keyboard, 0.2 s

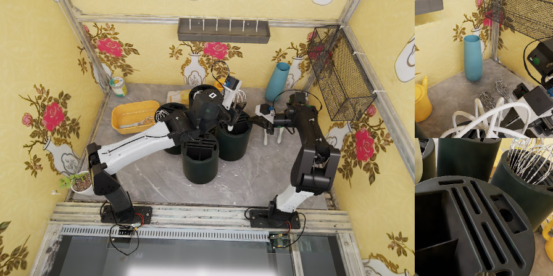R 187 717 537, -89 37 26, 17 -26 95, 1. L 104 549 492, 65 26 71, 74 -2 -67, 46. Camera 941, 1 85 53, 100 -1 0

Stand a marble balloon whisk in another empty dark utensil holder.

L> f7 x45
